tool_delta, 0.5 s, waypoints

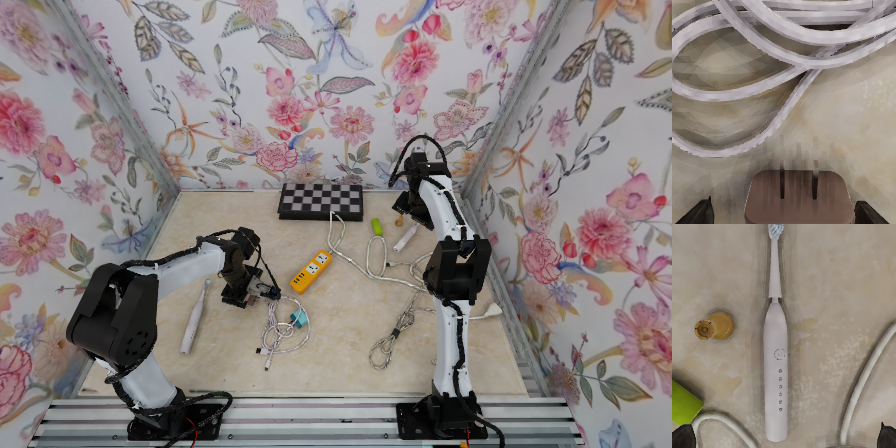R 257 675 573, 19 95 23, 77 0 -64, 91. L -255 778 365, 1 100 4, -28 4 -96, 71. Camera 796, 0 77 63, 100 -1 0

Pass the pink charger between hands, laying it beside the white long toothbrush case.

R498503497499500500501 L495512514495499499442
